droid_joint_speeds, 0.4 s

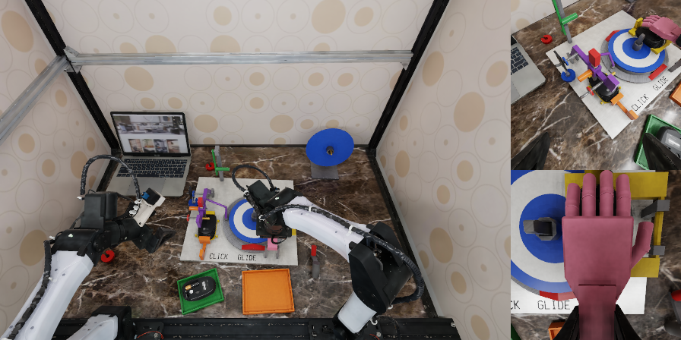R joints 42 94 70 -55 11 43, 268 -111 105, 25 -1 -97, -6 -100 0, 31. L joints -2 53 45 -42 29 30, 253 215 186, 54 -50 -68, -68 -74 0, 93. Camera -135 -54 879, 65 0 -76, -1 -100 0

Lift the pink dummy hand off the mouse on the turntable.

[-0.33, -0.15, -0.11, -0.04, -0.06, -0.32, 1.00, 0.00, 0.00, 0.00, 0.00, 0.00, 0.00, 0.00]
